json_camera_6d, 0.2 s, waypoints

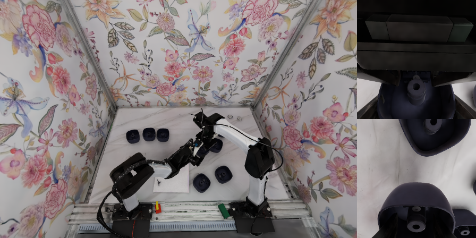R 147 160 887, -4 61 79, 64 62 -45, 46. L 122 182 878, 70 -24 67, 65 59 -48, 83. Camera 910, 0 -64 -77
{"right": {"position": [0.147, 0.160, 0.887], "rotation": [0.765, -0.488, 0.420, 0.643, 0.621, -0.449], "gripper": 0.046}, "left": {"position": [0.122, 0.182, 0.878], "rotation": [0.281, -0.773, -0.569, 0.654, 0.588, -0.476], "gripper": 0.083}}

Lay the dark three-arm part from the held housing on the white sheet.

{"right": {"position": [0.148, 0.161, 0.887], "rotation": [0.763, -0.485, 0.427, 0.645, 0.622, -0.444], "gripper": 0.046}, "left": {"position": [0.122, 0.183, 0.878], "rotation": [0.277, -0.778, -0.564, 0.659, 0.581, -0.478], "gripper": 0.072}}
